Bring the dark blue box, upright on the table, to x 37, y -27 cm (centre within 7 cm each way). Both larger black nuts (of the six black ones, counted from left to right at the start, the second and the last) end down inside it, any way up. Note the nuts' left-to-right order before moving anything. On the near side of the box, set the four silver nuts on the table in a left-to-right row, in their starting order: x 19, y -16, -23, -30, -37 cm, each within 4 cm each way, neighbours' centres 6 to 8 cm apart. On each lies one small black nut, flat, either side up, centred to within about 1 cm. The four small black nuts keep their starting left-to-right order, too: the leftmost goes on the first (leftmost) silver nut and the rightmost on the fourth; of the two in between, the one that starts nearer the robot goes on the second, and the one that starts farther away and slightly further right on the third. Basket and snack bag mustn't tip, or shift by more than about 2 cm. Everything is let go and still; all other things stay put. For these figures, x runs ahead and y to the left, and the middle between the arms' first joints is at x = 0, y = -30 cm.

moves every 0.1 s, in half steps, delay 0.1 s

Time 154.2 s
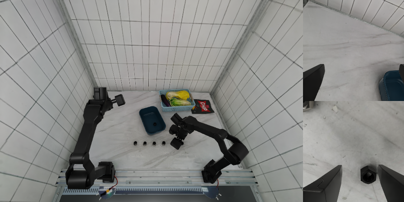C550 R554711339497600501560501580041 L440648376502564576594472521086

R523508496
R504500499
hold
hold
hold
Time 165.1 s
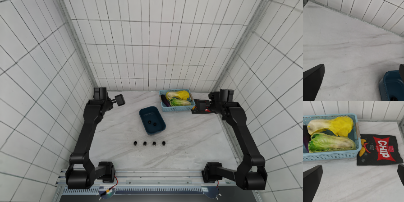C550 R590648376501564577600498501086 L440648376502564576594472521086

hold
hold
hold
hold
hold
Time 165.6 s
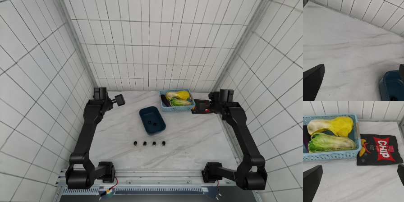C550 R590648376501564577600498501086 L440648376502564576594472521086

done
